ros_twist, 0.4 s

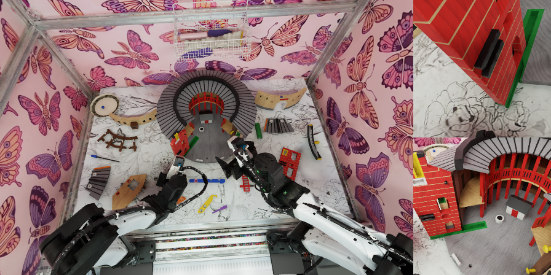R 293 -75 207, 75 56 -36, 60 -80 2, 88. L 296 134 63, 86 -1 -50, -22 -91 -35, 0. Camera 25 7 869, 44 -2 -90, -6 -100 -1

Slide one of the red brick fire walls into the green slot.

right_twist: {linear: {x: -0.024, y: -0.075, z: 0.098}, angular: {x: -0.02, y: 0.02, z: -0.14}}
right_gripper: {position: 0.088}
left_twist: {linear: {x: 0.015, y: -0.001, z: -0.069}, angular: {x: 0.04, y: 0.03, z: 0.01}}
left_gripper: {position: 0.000}
